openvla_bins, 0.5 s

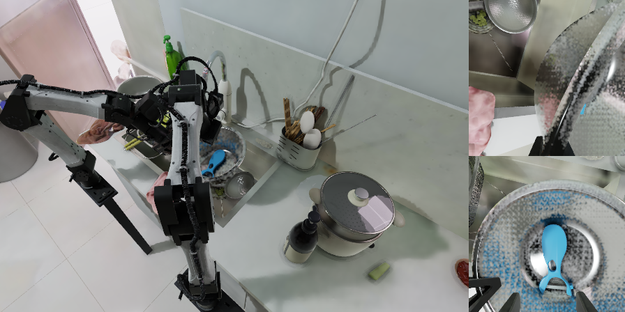R -81 -60 770, 15 26 95, 90 37 -24, 46. L -177 -13 858, 67 57 48, 71 -29 -65, 13. Camera 812, -1 -63 -77

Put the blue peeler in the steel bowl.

128 127 128 128 127 127 125 128 128 128 128 128 128 0
